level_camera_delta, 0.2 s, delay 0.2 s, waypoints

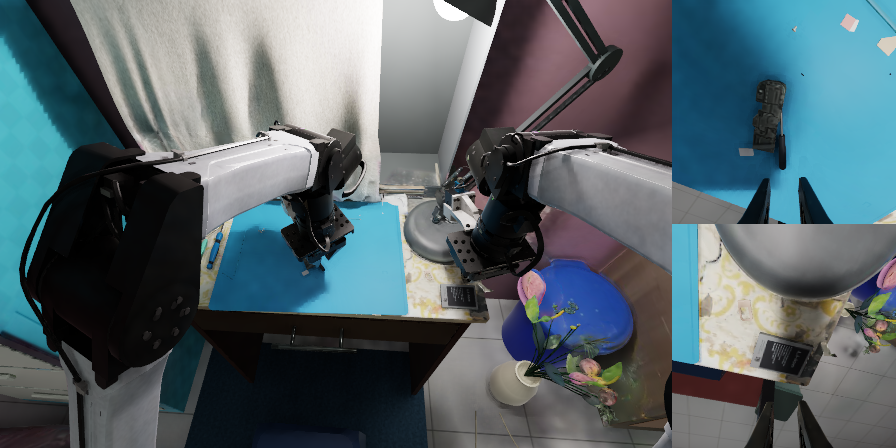R 201 491 261, 0 100 0, 98 0 22, 19. L -42 529 321, 1 100 0, 85 -1 53, 23. Camera 570, -2 80 60, 100 3 0

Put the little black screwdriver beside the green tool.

R500501500501500500501 L498524498500500500499
